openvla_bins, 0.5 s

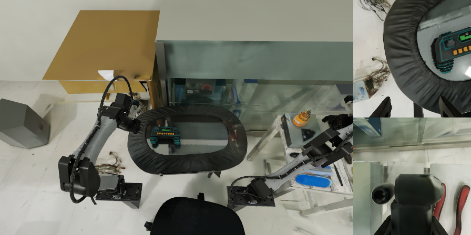R 725 32 879, 2 14 99, 100 7 -3, 43. L -212 46 951, 12 24 96, 94 28 -19, 59. Camera 977, -2 -54 -84

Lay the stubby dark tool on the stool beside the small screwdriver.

126 136 143 128 128 128 0 128 128 128 128 128 128 163
